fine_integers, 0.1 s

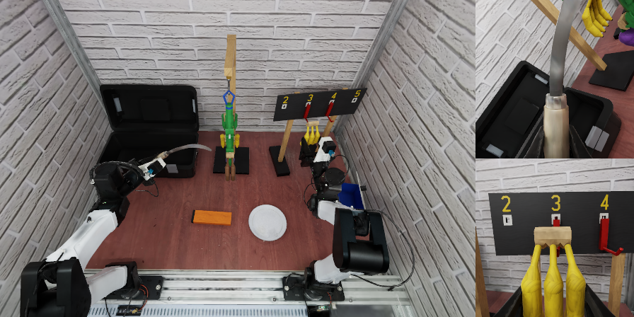R 428 -312 296, 95 14 28, 15 -99 -1, 57. L 366 236 255, 86 -50 -12, -42 -53 -74, 22. Camera -140 -39 904, 62 -1 -79, 0 -100 1
42780,-31190,29564,-18097,-1158,-24091,5679,36631,23573,25535,-17179,13971,-19305,2246

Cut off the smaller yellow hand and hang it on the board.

42881,-31186,29861,-17983,-1069,-24079,4650,36628,23573,25521,-17166,13973,-19305,0
